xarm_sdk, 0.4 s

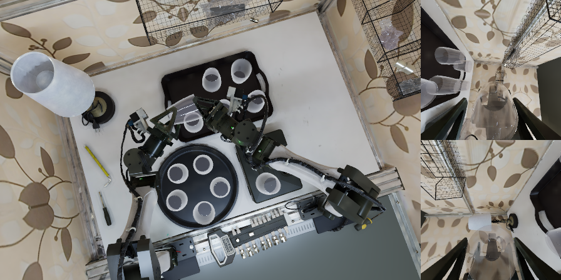R 448 41 240, 82 56 -9, -7 -5 -100, 76. L 442 120 229, 64 -77 -2, 8 4 100, 76. Camera 254 64 974, 11 -3 -99, -29 -96 0
right.set_servo_cartesian([447.9, 41.0, 240.0, -95.1, -0.3, -55.9])
right.set_gripper_position(682)
left.set_servo_cartesian([441.6, 119.9, 229.0, 91.2, 4.7, 39.7])
left.set_gripper_position(681)

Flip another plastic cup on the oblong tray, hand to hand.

right.set_servo_cartesian([449.0, 40.4, 241.3, -95.0, -0.3, -55.7])
right.set_gripper_position(317)
left.set_servo_cartesian([446.1, 120.1, 237.9, 90.2, 3.8, 39.9])
left.set_gripper_position(204)
